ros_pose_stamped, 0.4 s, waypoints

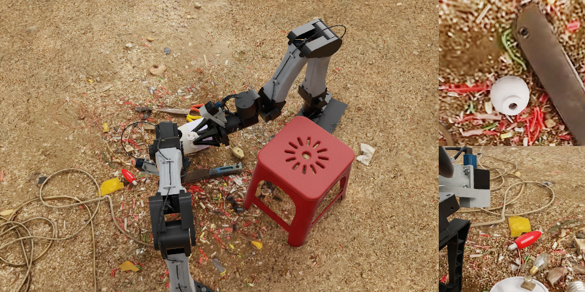R 233 -32 152, 64 75 -16, 74 -66 -11, 33. L 220 92 89, 3 -15 -99, 25 -96 16, 55. Camera -252 659 1452, 27 -46 -85, -86 -50 0
right_pose: {position: {x: 0.2333, y: -0.0324, z: 0.1518}, orientation: {x: -0.709, y: -0.281, z: -0.572, w: 0.302}}
right_gripper: {position: 0.0325}
left_pose: {position: {x: 0.2203, y: 0.0923, z: 0.0887}, orientation: {x: 0.989, y: 0.128, z: 0.006, w: 0.078}}
left_gripper: {position: 0.0555}

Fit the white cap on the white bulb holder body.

right_pose: {position: {x: 0.2166, y: -0.0432, z: 0.1475}, orientation: {x: -0.638, y: -0.368, z: -0.648, w: 0.194}}
right_gripper: {position: 0.0219}
left_pose: {position: {x: 0.2204, y: 0.0926, z: 0.0885}, orientation: {x: 0.989, y: 0.128, z: 0.003, w: 0.075}}
left_gripper: {position: 0.0562}
